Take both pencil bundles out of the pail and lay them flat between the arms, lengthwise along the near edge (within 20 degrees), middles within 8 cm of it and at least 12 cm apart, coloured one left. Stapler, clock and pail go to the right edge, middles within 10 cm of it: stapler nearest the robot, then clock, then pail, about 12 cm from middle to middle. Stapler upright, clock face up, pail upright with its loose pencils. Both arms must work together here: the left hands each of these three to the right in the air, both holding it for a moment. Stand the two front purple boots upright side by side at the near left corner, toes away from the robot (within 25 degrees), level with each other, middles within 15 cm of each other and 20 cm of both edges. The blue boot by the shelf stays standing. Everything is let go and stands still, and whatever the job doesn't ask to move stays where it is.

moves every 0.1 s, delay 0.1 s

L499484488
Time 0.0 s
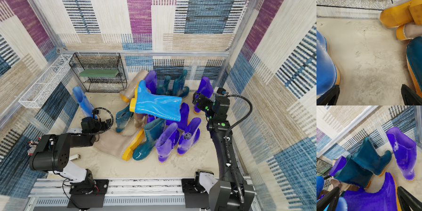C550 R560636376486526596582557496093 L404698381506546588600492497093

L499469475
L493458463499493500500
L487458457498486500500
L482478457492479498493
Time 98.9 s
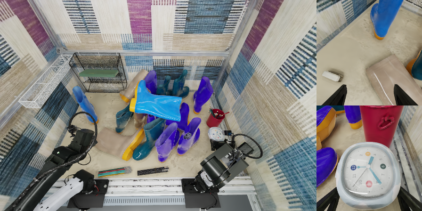C550 R598703343494554584600506503092 L397674330460566564580490559071

R517520499500506494490 L468525479493474510500
R519509501501506492490 L467525477494472510500
R518509500500506493490 L464528475493469511500
R515513498499506495490 L463528473493468511500
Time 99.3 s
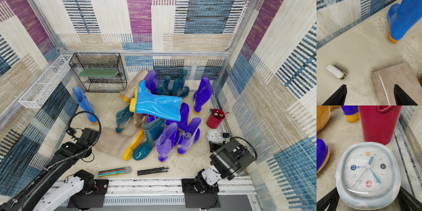C550 R599710343495553584600504503092 L392680330447567553565491576071

R514510497498505496490 L465524471494469511500
R513507497498506497490 L469520471494472511500
R510507495496506499490 L472516471494476511500
R510507494496506499490 L475512470493480511500
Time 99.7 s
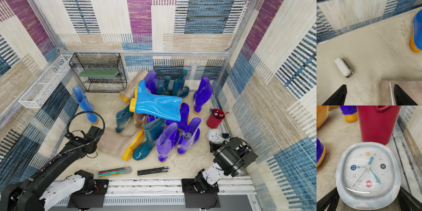C550 R600712344497551586600501503092 L387688329435567535541492591071

R509507494496506500490 L477509469492484511500
R509507494496506500490 L478506469492487511500
R509507494496506500490 L479506469490488511500
R506507495496505500490 L479506468489489512500
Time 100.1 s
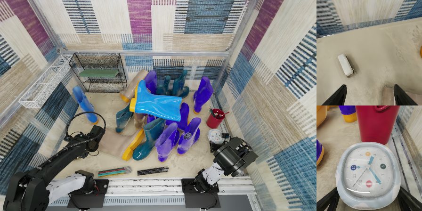C550 R600712344498552586600500502092 L384692328431567527527489596071

R504507495496504501490 L480506468488489512500
R503507495497503501490 L481504469488491512500
R501506495497502501490 L483501471488494511500
R501506496497502501490 L484498472488497511500
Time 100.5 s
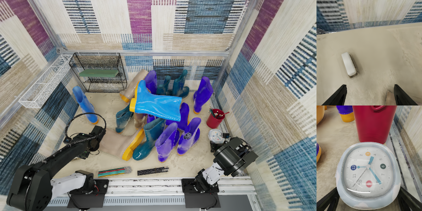C550 R601712344499552585600500501091 L383695326428567521518489598071

R500506496497502501490 L484497472487498511500
R500506496497502501490 L484497472486498511500
R500506496497502501490 L485497472486498511500
R500506496497502501490 L487496474487499510500
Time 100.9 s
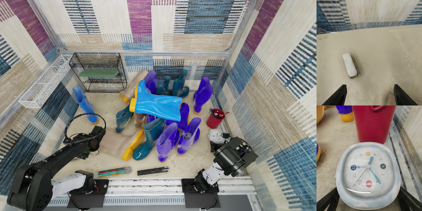C550 R601712344500552586600500501091 L382695326427566520516489598071

R500505496497502501490 L489496477487500508500
R500506496497502501490 L492497481489500506500
R500506496497502501490 L495498485491500504500
R500505496497502501490 L497499489493500502500
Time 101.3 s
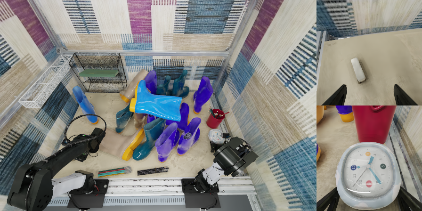C550 R601712344500552586600499501091 L379694322423562515516495599071

R500505496497502501490 L499500492495500501500
R500506496497502501490 L500500495496500500500
R500506496497502501490 L500501498
R500506496497502501490
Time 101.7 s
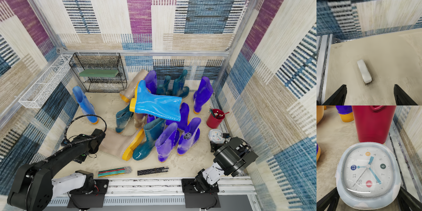C550 R601712344500552586600499501091 L378694319421561512516501599071

R500505496497501501490
R500505496497501501490
R500506496497501502490
R500506496497502502490
R500505496497501502490
R500506496497501501490
R500506496497501501490 L501500502
R500505496497501501490 L501500502
R499506496497501502490 L501500502
R499505496497501502490 L501500502
R499505497497501502490
R499506497497501502490 L500503498501497500500
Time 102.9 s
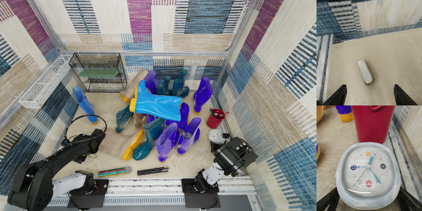C550 R602712344500552586600499500091 L378694319421561511516502599071

R499505497497501501490 L499505495501495500500
R499505496497501501490 L498507492502493501500
R499505496497501501490 L497507491502492501500
R499505497497501501490 L496508489502491501500
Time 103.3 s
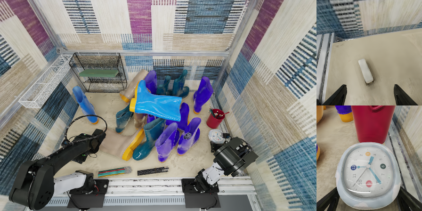C550 R602712344500552585600499500091 L378695319421561509513501599071

R499505497497501501490 L496508488501491501500
R499505496497501501490 L496509487501492501500
R499505496497501501490 L497507489500494501500
R499506497497501502490 L498505490500496501500
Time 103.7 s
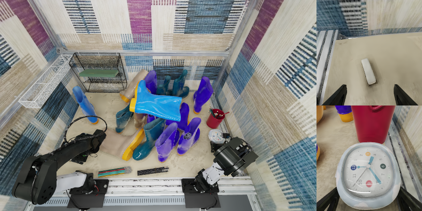C550 R602712344500552585600499500091 L377697317420560504505500600071

R499506497497501501490 L499503492
R499505496497501501490 L499503493
R499505497497501501490 L499503493
R499505497497501501490 L499503493
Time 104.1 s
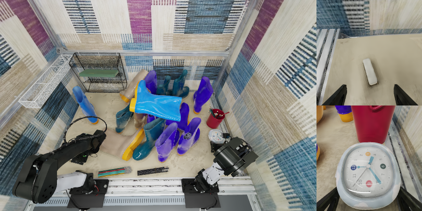C550 R602712344500552585600499500091 L377697317420560503503498600071

R499505496497501502490 L499502494
R499505497497501501490 L499501496
R499506497497501502490 L500500498
R499505496497501501490
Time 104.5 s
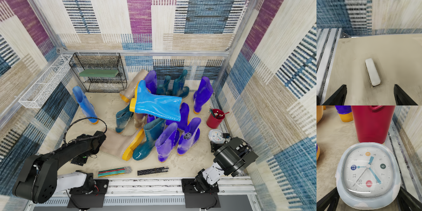C550 R602712344500552585600499500091 L377698315420560502502499600071

R499505497497501501490
R499505497497501502490
R499505497497501501490
R499505497497501501490
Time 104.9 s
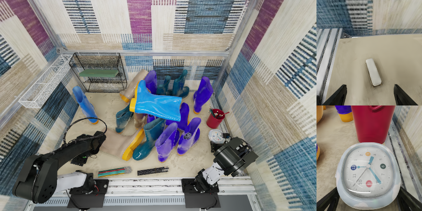C550 R602712344500552585600499500091 L377698315420560502502499600071

R499505496497501502490
R499505497497501501490
R499505497497501501514 L498511500499500497500
R499505497497501501500 L497521501499501494500
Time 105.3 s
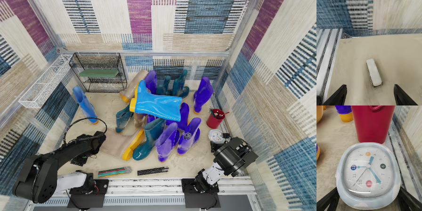C550 R602712344500552585600499500091 L377698315420560502502500600071

R499505496497501502500 L495530501500501492500
R498499500 L496532506501502492500
R498496502502498500500 L494527510503503493500
R498496502502498500500 L493522513504503495500
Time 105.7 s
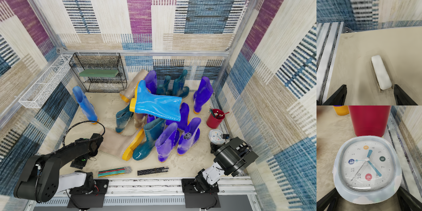C550 R602714342502556583600500497092 L375706312423564498500504600071

R498490496502498500500 L495514513505503497500
R498485489 L498507514505503498500
R498475485 L500503513505503499493
R497469488503496499500 L500502510504502499493
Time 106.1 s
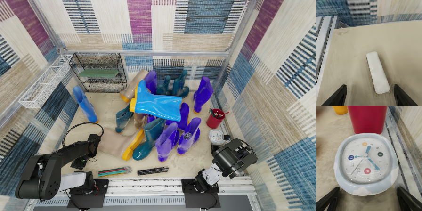C550 R602713339503557582600502495092 L373710313425566499502503600069

R496469493504495498500 L500501507503501499486
R496472497504494499500 L500501506503501499486
R494476498504495500500 L500501505502500499486
R496477500504495499500 L500500503502500500486
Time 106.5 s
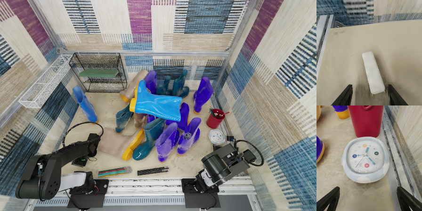C550 R602707335503558582600503494092 L373710314425567501503502600051

R497477502505495497500 L500500502501500500486
R499477503505495497500 L500500501500500500486
R500478504505496496500 L500500500500500500486
R501477504506496496500 L500500499500500500486
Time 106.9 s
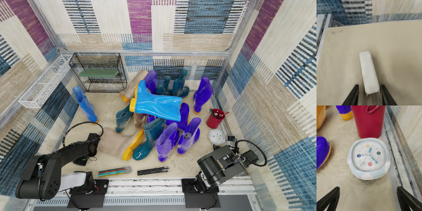C550 R601704333501559581600505495092 L373711315426567502503500600030

R501477504506496495500 L500500499500500500486
R502479505506496495500 L500500499500500500486
R503481506506496495500 L500500499500500500493
R503483507506496495500 L500500499500500500493
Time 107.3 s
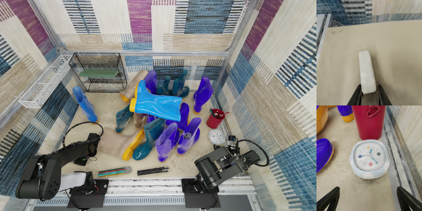C550 R601702332501559581600505495092 L373711315426567502503500600023

R503484507506496495500 L500500499500500500493
R504484507506497495500
R504484507506497495500
R504486506505497495500
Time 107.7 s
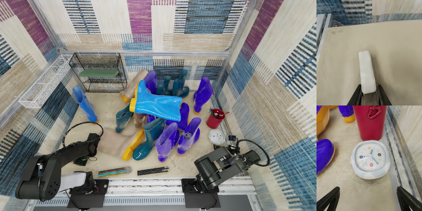C550 R601701333500558582600505496092 L373711315426567502503500600023

R503490505504498496500
R502495503502499497500
R501498502
hold
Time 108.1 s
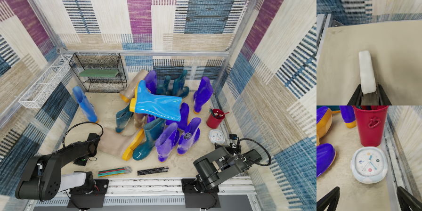C550 R602697334501555584600501498092 L373711315426567503503500600023

hold
R499502500
R499502499
R499502499
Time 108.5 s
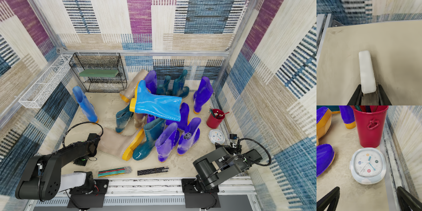C550 R602697334501554584600500498092 L373711315426567503503500600023

R499502499
R499502499
R499503499
R499502499
R499502499
R500502499
R499502499
R499503499
R499502499
R500502499
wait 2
L500485500
L500470500
L501458509500505501490
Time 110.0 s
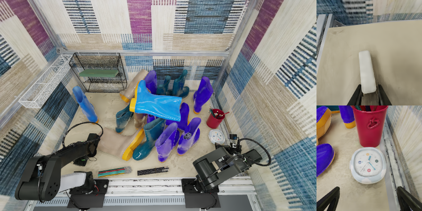C550 R602697334501554584600500498092 L373709314426567502503501600023

L502452519500510503490
L502462517498512504490
L507468515497517504490
L510469515497522505490
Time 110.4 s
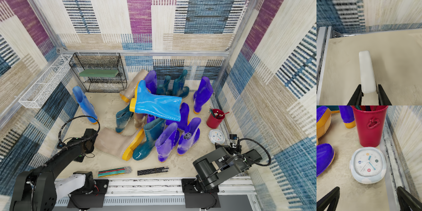C550 R602697334501555584600500498092 L374698318426567509510498599023

L515466517499526505490
L517465518501528505490
L519466517500528504490
L519468515500528504490
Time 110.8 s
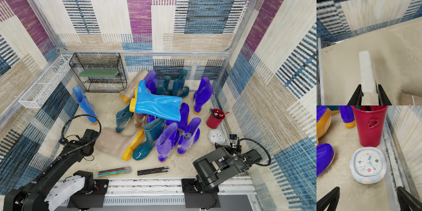C550 R602697334501555584600501498092 L379691321430566527536499593023

L521469515500528503490
L523470514501529502490
L525471513500529501490
L527471513501529501490
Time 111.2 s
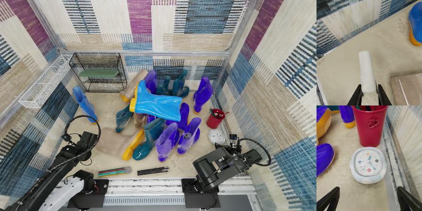C550 R602697334501555584600501498092 L385684323439564546560501580023

L529470513502529500490
L530470512502529500490
L530469511503529499490
L531469511503529499490
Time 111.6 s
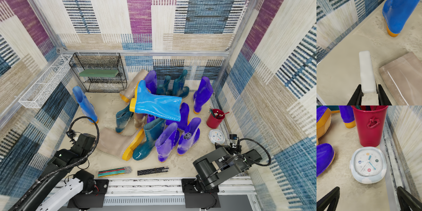C550 R602697334501555584600501498092 L393678325454565560581502559023

R490489501501496500496 L529471509503527499490
R480477501501492500500 L528473509503525499490
R472466502501488500500 L527474508504523498490
R477468504502489498500 L521477508505516497490
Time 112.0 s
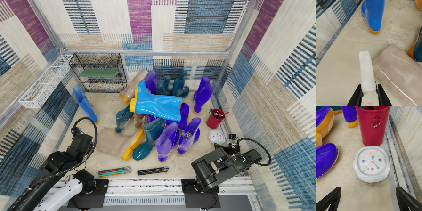C550 R599695334499556583600502500089 L400673326470566569593504537023

R472470502502488500495 L521476508506516497490
R467471500501487502495 L522475507506516497490
R463463500502485502500 L525472507506518496490
R470467501503487501500 L522473507507515495490
